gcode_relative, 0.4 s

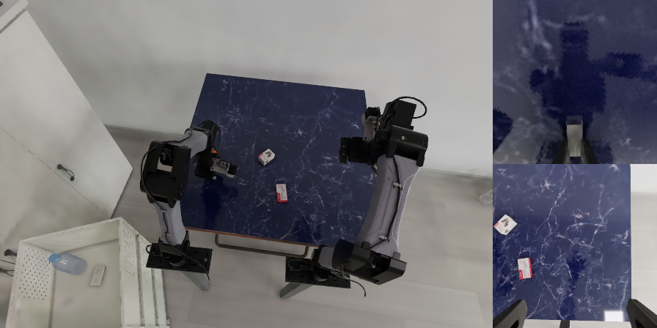R 274 -281 311, 48 -1 -88, -2 -100 1, 92. L 315 178 17, -2 -8 -100, -99 10 1, 12. Camera -174 11 947, 51 3 -86, 9 -100 2

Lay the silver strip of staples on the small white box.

T2 G91 G1 X12.0 Y-21.4 Z46.5 A0.0 B0.2 C10.4 S4.7
